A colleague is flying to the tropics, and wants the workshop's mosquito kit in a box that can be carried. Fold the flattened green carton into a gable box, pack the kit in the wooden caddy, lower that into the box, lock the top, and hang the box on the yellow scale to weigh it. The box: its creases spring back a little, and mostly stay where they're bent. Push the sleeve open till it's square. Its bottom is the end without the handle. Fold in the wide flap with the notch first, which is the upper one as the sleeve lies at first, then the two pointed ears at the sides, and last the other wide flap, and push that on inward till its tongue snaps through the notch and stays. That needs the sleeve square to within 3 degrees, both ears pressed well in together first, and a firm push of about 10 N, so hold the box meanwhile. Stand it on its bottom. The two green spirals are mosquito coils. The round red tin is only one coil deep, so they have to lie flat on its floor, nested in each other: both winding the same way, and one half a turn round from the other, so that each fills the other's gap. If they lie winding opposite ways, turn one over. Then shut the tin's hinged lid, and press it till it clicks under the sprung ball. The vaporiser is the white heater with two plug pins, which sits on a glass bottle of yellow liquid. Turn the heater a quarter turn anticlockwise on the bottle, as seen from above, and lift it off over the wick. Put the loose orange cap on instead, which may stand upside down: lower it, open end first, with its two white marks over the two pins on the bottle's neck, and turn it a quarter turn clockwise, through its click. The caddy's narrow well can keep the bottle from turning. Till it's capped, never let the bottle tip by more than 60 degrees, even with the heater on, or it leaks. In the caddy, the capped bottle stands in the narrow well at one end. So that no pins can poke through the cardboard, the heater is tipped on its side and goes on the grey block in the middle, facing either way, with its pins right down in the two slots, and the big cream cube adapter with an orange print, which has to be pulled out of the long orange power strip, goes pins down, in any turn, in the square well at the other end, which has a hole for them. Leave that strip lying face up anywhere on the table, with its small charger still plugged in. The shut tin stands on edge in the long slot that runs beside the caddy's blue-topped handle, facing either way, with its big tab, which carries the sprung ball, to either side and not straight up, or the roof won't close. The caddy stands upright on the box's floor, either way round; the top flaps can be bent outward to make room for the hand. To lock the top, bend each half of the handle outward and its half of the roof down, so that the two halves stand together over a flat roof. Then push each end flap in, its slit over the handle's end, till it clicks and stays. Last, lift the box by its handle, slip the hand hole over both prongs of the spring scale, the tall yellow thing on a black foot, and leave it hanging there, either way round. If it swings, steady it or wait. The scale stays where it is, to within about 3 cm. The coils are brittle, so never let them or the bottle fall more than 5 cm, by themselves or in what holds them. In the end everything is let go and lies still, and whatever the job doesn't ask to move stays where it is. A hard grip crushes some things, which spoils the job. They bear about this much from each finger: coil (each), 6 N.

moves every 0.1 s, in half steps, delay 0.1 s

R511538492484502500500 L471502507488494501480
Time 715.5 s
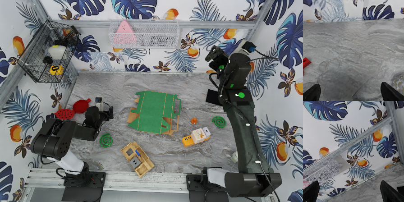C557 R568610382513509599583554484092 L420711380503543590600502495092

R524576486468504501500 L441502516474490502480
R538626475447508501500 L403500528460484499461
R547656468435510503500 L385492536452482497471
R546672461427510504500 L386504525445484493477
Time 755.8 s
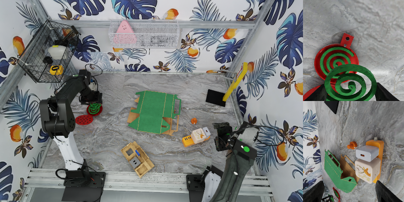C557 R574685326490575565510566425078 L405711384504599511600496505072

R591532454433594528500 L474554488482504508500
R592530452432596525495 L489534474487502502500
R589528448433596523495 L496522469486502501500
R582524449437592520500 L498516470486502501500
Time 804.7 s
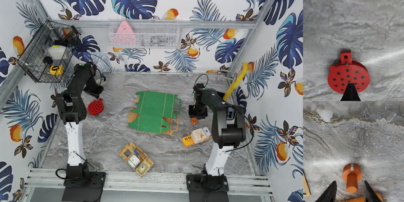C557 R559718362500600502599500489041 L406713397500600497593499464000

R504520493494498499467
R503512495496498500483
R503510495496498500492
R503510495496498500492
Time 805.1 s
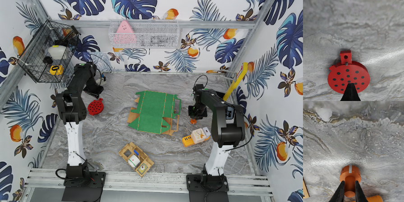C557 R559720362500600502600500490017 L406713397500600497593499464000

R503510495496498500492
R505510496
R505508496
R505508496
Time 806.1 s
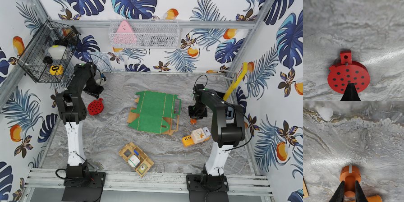C557 R559720362499600501600501491017 L406713397500600497593499464000

R502508496
R502508496
R502468496
R502428496
R486382483498490499490
R470344475501478498490
R432360436503448499490
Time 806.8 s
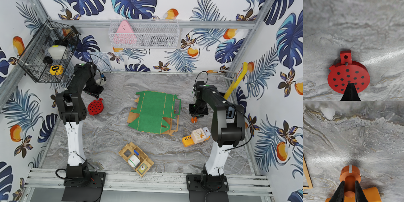C557 R559713362500600498600500492017 L406713397500600497593499464000

R399386405503422499490
R382426382500406500490
R386456378498400499490
R400470387500400500490
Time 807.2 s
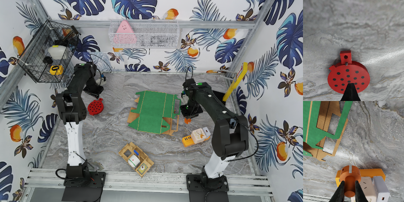C557 R542699350500600499595501531017 L406713397500600497593499464000

R406470397502400501490
R409464403505400503490
R414464406504400505490
R419466406504400505490
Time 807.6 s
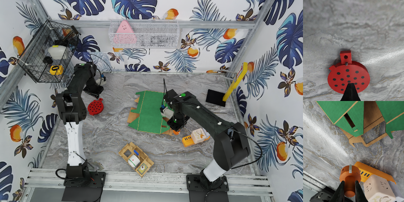C557 R525697334500600497566502575017 L406713397500600497593499464000

R421468405504400505490
R421468405504400505490
R422468408504400505490
R420464409504400505490
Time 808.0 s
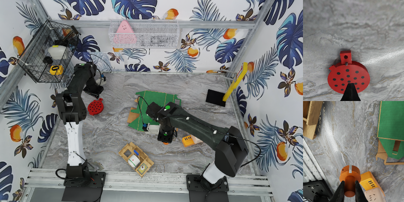C557 R510696319501600497518503598017 L406713397500600497593499464000

R412462410503400506490
R405464406503400506490
R405470401502400505490
R414472406503406504490
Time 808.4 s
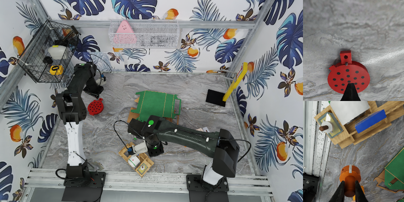C557 R494694303501600498465502594017 L406713397500600497593499464000

R420470412503412504490
R450486441501440503490
R475502466501462503490
R498502487501482503490
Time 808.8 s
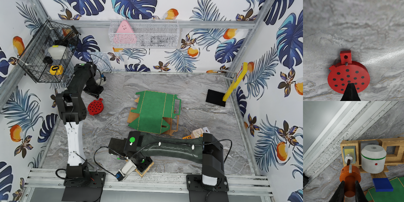C557 R482693290501600498430502572017 L406713397500600497593499464000

R500496496501490503490
R500490496501494503490
R500488496
R500488496
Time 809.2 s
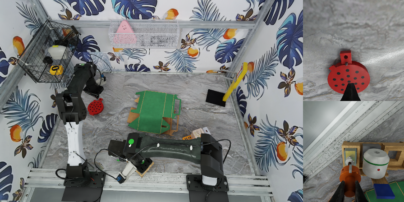C557 R482695289502600498427503568017 L406713397500600497593499464000

R500488496
R499488497
R499488497
R499488497
R499490497
R499490497
R501490498
R500490500
R500490500
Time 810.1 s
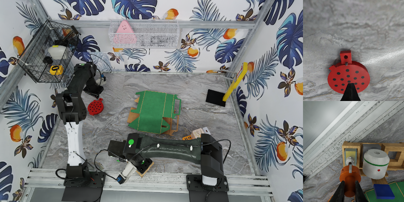C557 R482694289501600498426502567017 L406713397500600497593499464000

R500494500
hold
hold
hold
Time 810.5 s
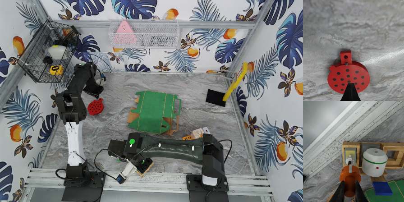C557 R482693289500600498426501567017 L406713397500600497593499464000

hold
R502508496500504500490
R503514495
R503514495
R502514496
R501512498
R500516500
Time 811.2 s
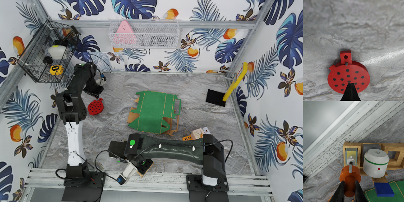C557 R482694288500600498426501567017 L406713397500600497593499464000

R501522498
R501524498
R500526500
R498526499
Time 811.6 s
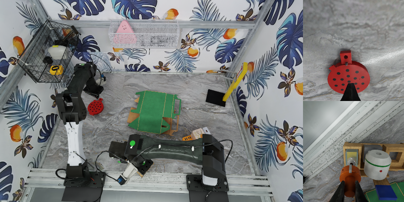C557 R482695288501600498426502567017 L406713397500600497593499464000

R498524499
R498518499
R497514501
R498512499
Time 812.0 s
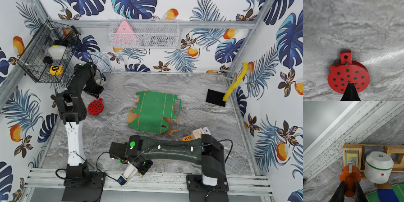C557 R482697288500600498426501567017 L406713397500600497593499464000

R500512500
R500512500
R500510500
R500508500
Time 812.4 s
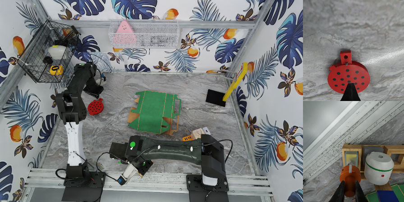C557 R482698288500600498427501568017 L406713397500600497593499464000

R500504500
hold
hold
hold
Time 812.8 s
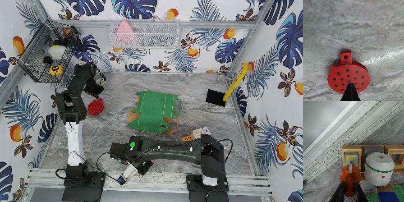C557 R482698288500600498427501569017 L406713397500600497593499464000

R500504500
R500506500500496500490
R500510500
R500512500
R500514500
R500514500
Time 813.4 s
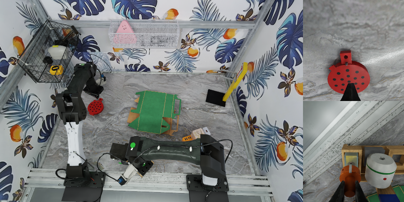C557 R482699288500600498427501569017 L406713397500600497593499464000

R500516500
R497514501
R497510501
R497506501
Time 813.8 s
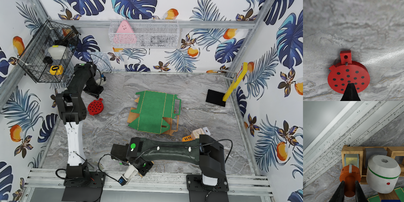C557 R482701288500600498427501569017 L406713397500600497593499464000

R497504501
R500504500
hold
R500504500
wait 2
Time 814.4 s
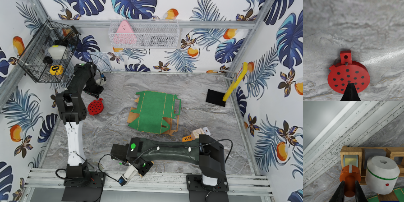C557 R482702288499600499427500568017 L406713397500600497593499464000

hold
hold
hold
hold
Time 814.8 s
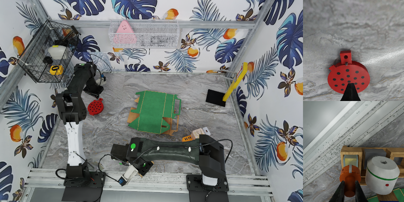C557 R482702288499600499426500568017 L406713397500600497593499464000

hold
R500508500
R500512500
R500516500
R500518500
R498518499
R498516499
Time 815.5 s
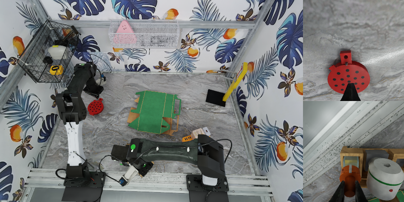C557 R482704288500600499426501567017 L406713397500600497593499464000

R498510499
R500506500
R500506500
R498506499
R500506500
R500506500
R500506500
R500506500
R501506498
R501506498
R503506499
R503506499
R503506499
R503506499
R503506499
R503506499498520499490
R503504499498542499490
